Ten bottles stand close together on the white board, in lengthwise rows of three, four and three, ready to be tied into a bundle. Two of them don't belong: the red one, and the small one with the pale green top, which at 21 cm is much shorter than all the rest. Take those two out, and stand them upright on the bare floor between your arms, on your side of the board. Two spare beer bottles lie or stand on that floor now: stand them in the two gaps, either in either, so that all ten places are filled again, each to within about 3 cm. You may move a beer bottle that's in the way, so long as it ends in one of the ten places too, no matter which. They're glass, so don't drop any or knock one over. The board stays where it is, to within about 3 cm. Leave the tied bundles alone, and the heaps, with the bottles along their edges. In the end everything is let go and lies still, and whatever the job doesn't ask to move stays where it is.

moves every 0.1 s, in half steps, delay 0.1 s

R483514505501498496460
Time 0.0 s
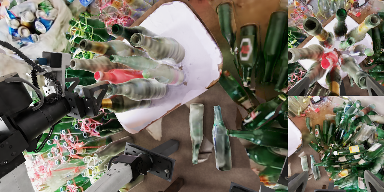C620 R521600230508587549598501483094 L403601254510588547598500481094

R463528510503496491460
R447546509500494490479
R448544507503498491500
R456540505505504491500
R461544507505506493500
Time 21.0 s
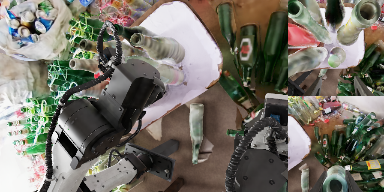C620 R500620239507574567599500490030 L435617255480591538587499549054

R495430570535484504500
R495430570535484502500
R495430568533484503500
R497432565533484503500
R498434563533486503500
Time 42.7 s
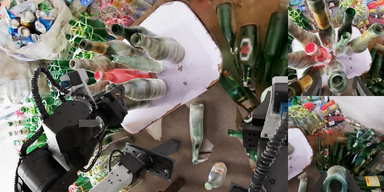C620 R503612248503564576600500497030 L414610250485578560596498526053

L499522506494502503490
L501518506494500501494
L501518506
L503518504
L503518504
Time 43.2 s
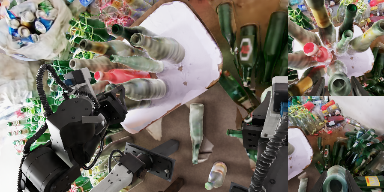C620 R503612248503564576600500497030 L414610250485579560597499526044

L501516504496500503460
L500512502498500502460
L500508502498500500469
L500508502498500500469
L500508500498500500469
L500500502
L500492502
L500482502
L500472500
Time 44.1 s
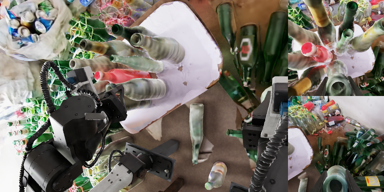C620 R503612248503564576600500497030 L415611251484579559597500526032

L500472498
L497474494
L497474492
L497474492
L497474492
L497474492
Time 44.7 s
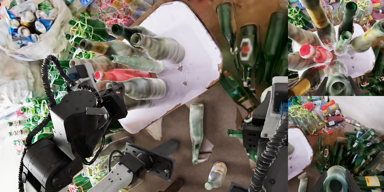C620 R503612248503564576600500497030 L415611252484581557597501526032

L495474495
L496476503508498501490
L497478509510498500490
L500482510510498500490
L498486511508498501490
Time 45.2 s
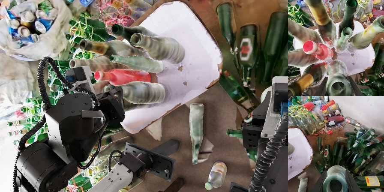C620 R503612248503564576600500497030 L415610249485582555597501525032

L497490509508498501490
L497490509508498501490
L499490508508498501490
L501492506506500499490
L501494504
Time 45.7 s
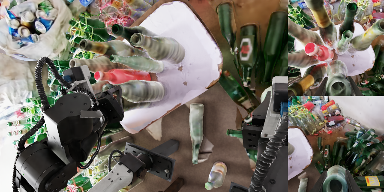C620 R503612248503564576600500497030 L414609250484581557597501526032

hold
hold
hold
hold
hold
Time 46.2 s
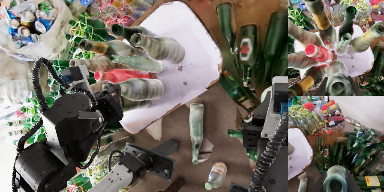C620 R503612248503564576600500497030 L414608251484580558597500526032

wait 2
L511496492494502499490
L521490482489506496490
L544472474488508490490
L564468469486512486490
L581484487487516494490
L582500505490516504490
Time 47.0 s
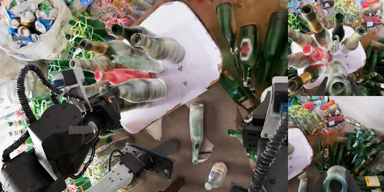C620 R503612248503564576600500497030 L423598249493579561598495517032

L565514513491512510490
L544524533495502507490
L524522545501496504490
L519518554504494499490
L521514555506494497490
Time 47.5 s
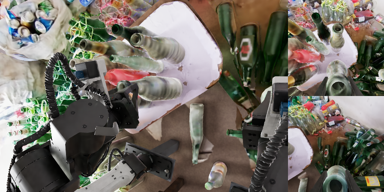C620 R503612248503564576600500497030 L433601252496580560600498510032

L511524543
L505530528501498504490
L499536516497498507490
L495540509493498507490
L493538507493498507490
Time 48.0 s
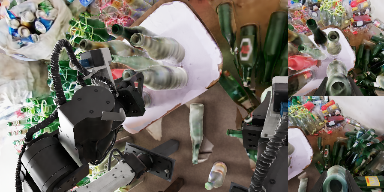C620 R503612248503564576600500497030 L435603257496579562599497511032

L491536508495496507490
L493538507495498507490
L493532505497498507490
L493524505497498505490
L492516503
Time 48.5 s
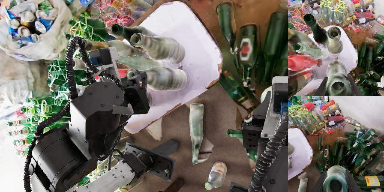C620 R503612248503565576600500497030 L434607258495580560599499510032

L492512503
L492514503
L492514501
L492514501
L494510499
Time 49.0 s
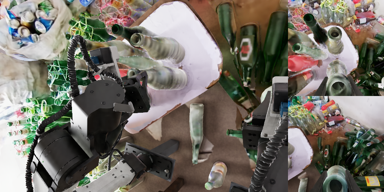C620 R503612248503565576600500497030 L434608258494580560599499511032

L496504501
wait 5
L499504506
L496510513502500500490
L494514515
L496516515
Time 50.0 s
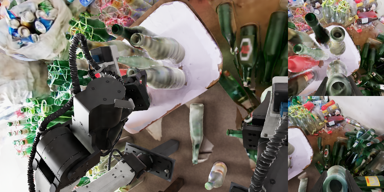C620 R503612248503565576600500497030 L432609259492580560599500512032

L499510508
L505508505
L506508501
L506510499
L506510501
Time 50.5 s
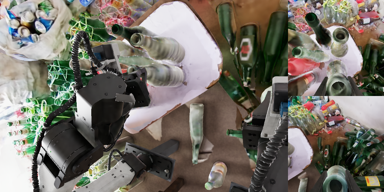C620 R503612248503565576600500497030 L431611261492579560599501512032

L509510503
L509510503500502498523
L509510503500502498523
L509510503500500498520
L505522491490502500500
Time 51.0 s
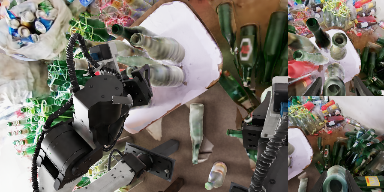C620 R503612248503565576600500497030 L432610262493576564599498513053

L502528486486502502500
L502526486486502502500
L502524486488502502500
L495512460481502507500
L489502437478504512500
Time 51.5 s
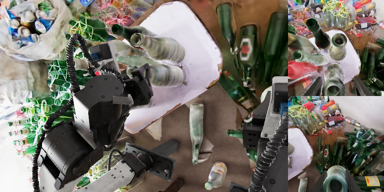C620 R503612248503565576600500497030 L431611262492577564599499513053

L489470421479502510500
L490438418486500502500
L466418429491498493500
L437420439490496488500
L415448463488496488500
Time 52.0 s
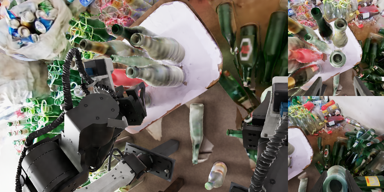C620 R503612248503565576600500497030 L430604251492582556599503510053

L406470485488498490500
L421490499487506492500
L433500509489512496500
L441500514493518495500
L450500516495518497500
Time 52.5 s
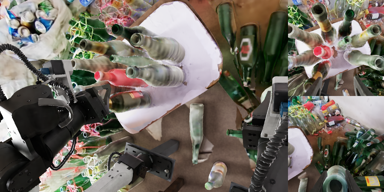C620 R503612248503565576600500497030 L410600251492586550598498519053

L466498516497518496500
L485508517498518498493
L495518517498518498493
L497524519498514498500
L497524519498510498500
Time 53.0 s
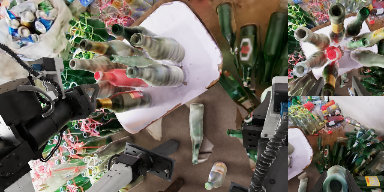C620 R503612248503565576600500497030 L401602251493589546599500515047

L497514519502508500500
L499510518502508500500
L497512519502506500500
L497510519502506498500
L497512517
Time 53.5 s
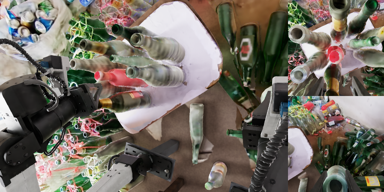C620 R503612248503565576600500497030 L399607252493590543599501513047

L499508516502506498500
L503504516502506498500
L505498515504504497500
L505498515504504497500
L505498515
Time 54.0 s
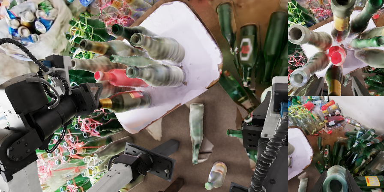C620 R503612248503565576600500497030 L398608252493590542599502512047

L505498515
L504498513
L503496508
L503496504
L500496502
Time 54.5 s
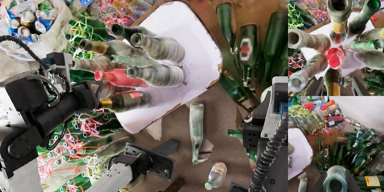C620 R503612248503565576600500497030 L399608254495590543599501511047

hold
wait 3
L495514521504500499500
L492530540508498499500
L492534540506500499500
L495546531
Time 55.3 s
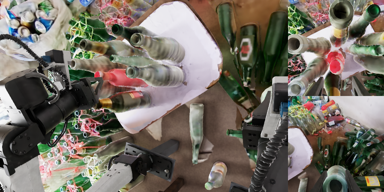C620 R503612248503565576600500497030 L398610257495589545599500511047

L498544527500502500500
L499538516
L499536508496500501500
L498536502494500499500
L500532498492500499500
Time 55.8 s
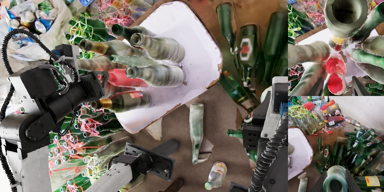C620 R503612248503565576600500497030 L398616260495589545599500511047

L499526496494500499491
L501518496496500501491
L501516496496500501495
L501512496
L501512496
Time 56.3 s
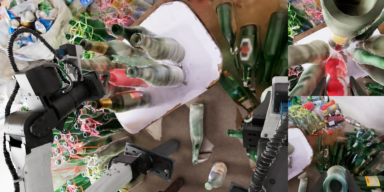C620 R503612248503565576600500497030 L397618260496590544599500511039

L501512496
L501510496496500501461
L499506496498500500461
L500504498498500500473
L500504498498500500473
L500504498498500500473
L500496498
L500488498
L500478498
L500468498
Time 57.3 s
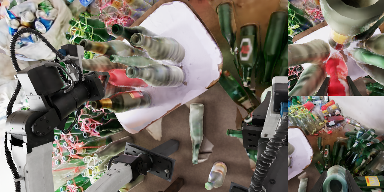C620 R503612248503565576600500497030 L397619260495590543599500511028

L499468496
L499468492
L499470494
L499470496
L500470498
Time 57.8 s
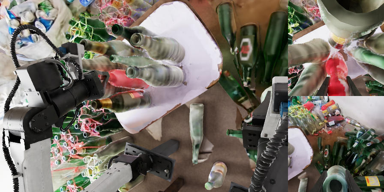C620 R503612248503565576600500497030 L397619260496592540599500511028

L500470498
L500470502508500501490
L501476506508500501490
L499486506508500501490
L499490506506500499490
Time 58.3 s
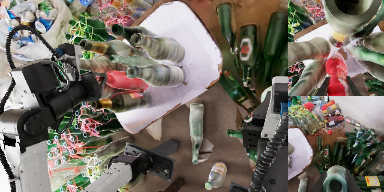C620 R503612248503565576600500497030 L397617259496592540599500511028

L501490506
L501490506
L501492506
L501494504
L501494504
L501494504
L501494504
L501494504
L501496504
L500496502
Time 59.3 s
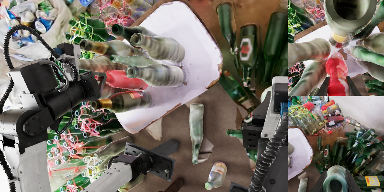C620 R503612248503565576600500497030 L397616260496591541599500511028

hold
hold
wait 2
L519496491498506500490
L536490482498514500490
L547486476498518500490
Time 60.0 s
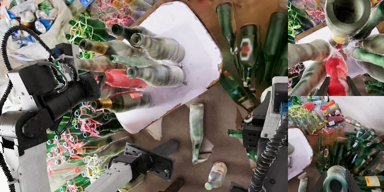C620 R503612248503565576600500497030 L398615260496591542600500510028

L548484472498518500490
L541490469496516501490
L537498467494516501490
L537504464494516501490
L538506461492516501490
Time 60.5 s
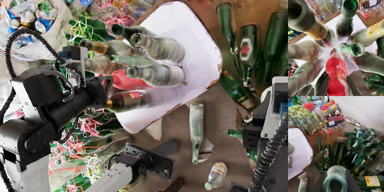C620 R503612248503565576600500497030 L407612257502589545600499498028

L542508450492520501490
L545514444490522502490
L542522426487524504490
L538532411483524505490
L526534425483518505490
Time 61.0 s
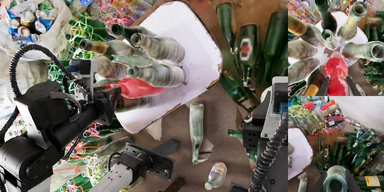C620 R503612248503565576600500497030 L418609247509588547598500481028

L521524421483518505490
L519516420481518505490
L522514415481520505490
L528506414482524503490
L535496417488524500490
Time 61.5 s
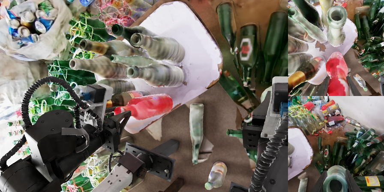C620 R503612248503565576600500497030 L424608235517589543594499466028

L537488427489522498490
L549502439492520491490
L557522452492518489490
L562540461490516489490
L561566478491512495490
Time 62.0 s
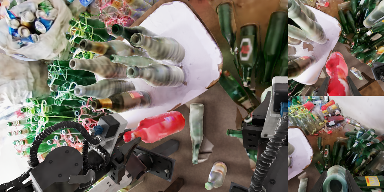C620 R503612248503565576600500497030 L434606222529588538584495446028

L558582494493508497490
L554586505498506498490
L546588511500506500490
L543586515502506502490
L539590518504506501490
